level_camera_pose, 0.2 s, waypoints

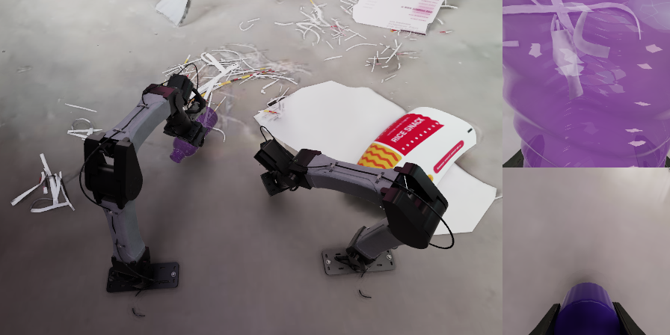R 52 822 408, -17 92 36, 90 -1 44, 46. L -218 805 557, 8 99 15, 89 0 -45, 78. Camera 898, -2 87 49, 100 2 0
R513705352483592536590499544046 L446701389508599515589500455078

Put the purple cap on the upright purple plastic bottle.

R513705352483592536590499544039 L446702390511599513591495459071
